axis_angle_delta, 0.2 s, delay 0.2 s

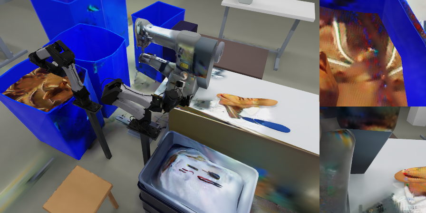R 231 -406 191, 96 -25 -13, -23 -96 16, 84. L 102 519 108, 57 7 -82, 5 -100 -4, 92. Camera -596 -645 1021, 59 30 -75, 45 -89 0

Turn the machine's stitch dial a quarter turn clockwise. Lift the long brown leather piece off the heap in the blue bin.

right position: 3.3 3.9 1.6; rotation: -0.57 -0.30 0.77 12.1; gripper: 8.4
left position: -2.3 4.2 -3.3; rotation: 0.36 -0.76 -0.53 4.4; gripper: 9.2
